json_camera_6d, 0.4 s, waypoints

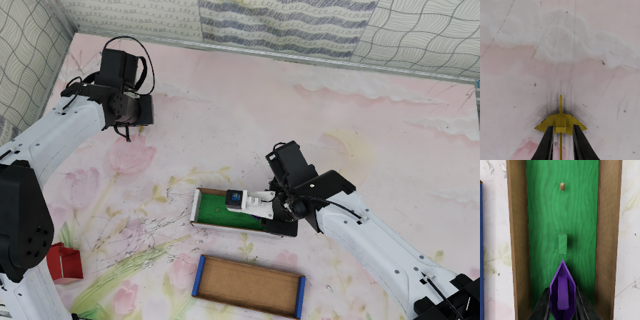R 55 119 729, -35 30 89, 12 -92 36, 24. L -244 -112 811, -4 -5 100, 100 -5 3, 21. Camera 767, 1 -35 -94
{"right": {"position": [0.055, 0.119, 0.729], "rotation": [-0.931, -0.233, -0.282, 0.122, -0.925, 0.360], "gripper": 0.024}, "left": {"position": [-0.244, -0.112, 0.811], "rotation": [-0.053, -0.997, -0.057, 0.998, -0.055, 0.032], "gripper": 0.021}}

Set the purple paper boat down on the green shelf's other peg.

{"right": {"position": [0.055, 0.119, 0.729], "rotation": [-0.930, -0.233, -0.283, 0.122, -0.925, 0.360], "gripper": 0.022}, "left": {"position": [-0.246, -0.103, 0.828], "rotation": [-0.052, -0.997, -0.049, 0.998, -0.053, 0.031], "gripper": 0.021}}
